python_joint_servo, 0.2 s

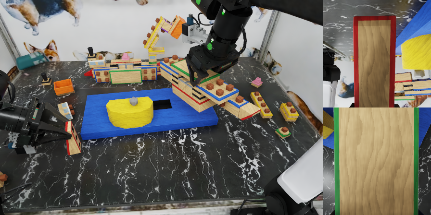R joints 25 84 86 -74 -1 -2, 282 -169 208, 27 13 -95, 49 -87 2, 64. L joints 4 65 39 -54 55 -98, 190 176 130, 15 -82 -56, 99 15 5, 32. Camera -158 -35 505, 74 -4 -67, -6 -100 0
right.servo_j([0.432, 1.465, 1.498, -1.288, -0.009, -0.041])
right.gripper.move(0.064)
left.servo_j([0.069, 1.136, 0.673, -0.942, 0.967, -1.707])
left.gripper.move(0.032)

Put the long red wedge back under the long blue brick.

right.gripper.move(0.024)
left.servo_j([0.004, 1.093, 0.819, -1.042, 0.787, -1.709])
left.gripper.move(0.000)
